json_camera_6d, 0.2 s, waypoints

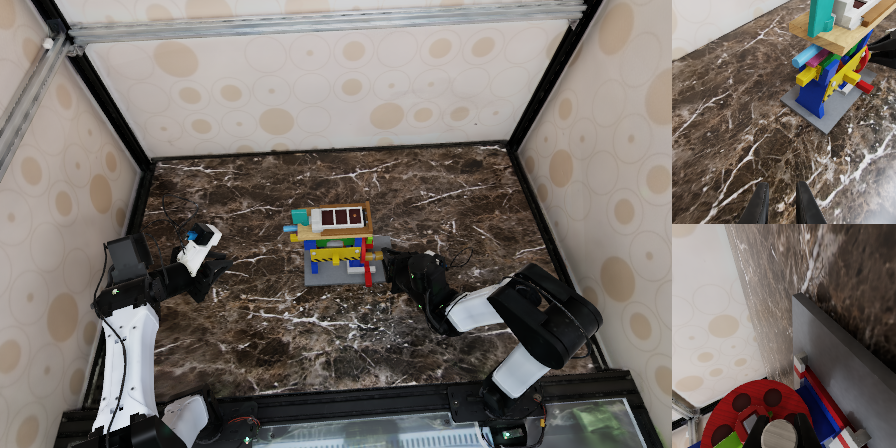R 124 76 975, -42 -46 78, -3 87 49, 15. L -233 77 814, 59 -23 77, 72 58 -38, 19. Camera 927, 0 -54 -84
{"right": {"position": [0.124, 0.076, 0.975], "rotation": [0.908, -0.180, 0.377, -0.032, 0.869, 0.493], "gripper": 0.015}, "left": {"position": [-0.233, 0.077, 0.814], "rotation": [0.361, -0.781, -0.509, 0.723, 0.579, -0.377], "gripper": 0.019}}

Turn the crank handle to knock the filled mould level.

{"right": {"position": [0.100, 0.088, 0.967], "rotation": [0.859, -0.252, 0.446, 0.006, 0.876, 0.483], "gripper": 0.013}, "left": {"position": [-0.233, 0.077, 0.814], "rotation": [0.360, -0.782, -0.509, 0.723, 0.579, -0.377], "gripper": 0.019}}
